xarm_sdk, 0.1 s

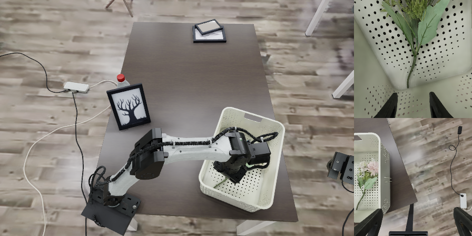R 275 -353 325, 49 0 -87, 0 -100 0, 94. L 227 -60 118, 9 -3 -100, -31 -95 0, 45. Camera -108 -9 929, 50 22 -84, 39 -92 -1
right.set_servo_cartesian([274.8, -352.7, 324.6, -179.8, -29.4, 0.0])
right.set_gripper_position(850)
left.set_servo_cartesian([227.4, -60.4, 118.3, 179.8, -5.6, -17.9])
left.set_gripper_position(405)

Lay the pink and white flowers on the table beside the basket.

left.set_servo_cartesian([227.1, -58.6, 116.3, 180.2, -5.5, -18.0])
left.set_gripper_position(404)
